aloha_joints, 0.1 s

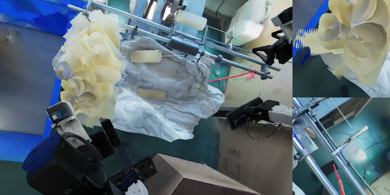R joints 7 73 83 -73 2 -10, 286 -284 266, 45 2 -89, 25 -96 11, 89. L joints 14 77 97 -84 6 11, 274 357 305, 44 0 -90, 2 -100 1, 95. Camera 303 277 754, -4 -21 -98, -40 -89 20
[0.236, 1.345, 1.685, -1.466, 0.112, 0.191, 1.00, 0.114, 1.281, 1.453, -1.272, 0.040, -0.178, 0.94]

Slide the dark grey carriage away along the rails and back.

[0.236, 1.345, 1.685, -1.466, 0.112, 0.191, 1.00, 0.263, 1.273, 1.369, -1.142, 0.163, -0.162, 0.86]
